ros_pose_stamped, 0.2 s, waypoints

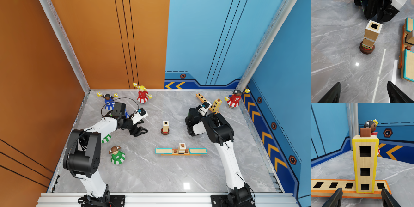R 526 -307 47, 51 -86 0, -86 -51 -1, 62. L 364 125 99, 23 -76 -61, -92 -37 12, 71. Camera -122 63 883, 64 0 -77, 0 -100 0
right_pose: {position: {x: 0.5257, y: -0.3073, z: 0.0470}, orientation: {x: 0.613, y: -0.353, z: 0.617, w: 0.344}}
right_gripper: {position: 0.0615}
left_pose: {position: {x: 0.3641, y: 0.1254, z: 0.0985}, orientation: {x: 0.756, y: -0.481, z: 0.335, w: 0.291}}
left_gripper: {position: 0.0712}

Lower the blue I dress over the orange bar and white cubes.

right_pose: {position: {x: 0.5106, y: -0.2912, z: 0.0728}, orientation: {x: 0.614, y: -0.352, z: 0.612, w: 0.354}}
right_gripper: {position: 0.0623}
left_pose: {position: {x: 0.3724, y: 0.1563, z: 0.0957}, orientation: {x: 0.833, y: -0.391, z: 0.323, w: 0.220}}
left_gripper: {position: 0.0719}
